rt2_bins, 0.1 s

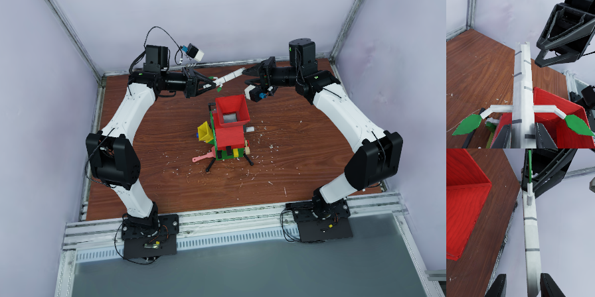R 372 -73 316, 44 81 -38, 38 22 90, 28. L 372 47 299, 10 -94 -32, -89 -22 39, 20. Camera -199 45 936, 46 -2 -89, -9 -100 -2

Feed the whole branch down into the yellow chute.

0 129 130 127 128 128 128 172 128 128 128 128 128 128 255
